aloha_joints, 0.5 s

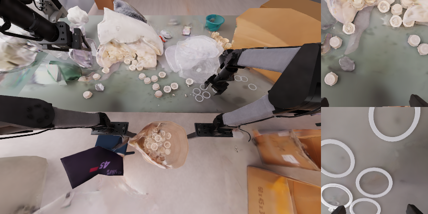R joints -4 88 53 -54 1 44, 250 -325 58, 1 -1 -100, -73 -68 0, 69. L joints 13 76 98 -83 7 11, 276 356 320, 49 0 -87, 0 -100 0, 92. Camera -90 0 565, 39 1 -92, 2 -100 -1
[0.220, 1.323, 1.717, -1.452, 0.114, 0.190, 1.00, -0.064, 1.540, 0.933, -0.940, 0.025, 0.760, 0.75]

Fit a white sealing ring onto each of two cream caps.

[0.220, 1.323, 1.717, -1.452, 0.114, 0.190, 1.00, -0.059, 1.565, 0.900, -0.896, 0.016, 0.816, 0.74]
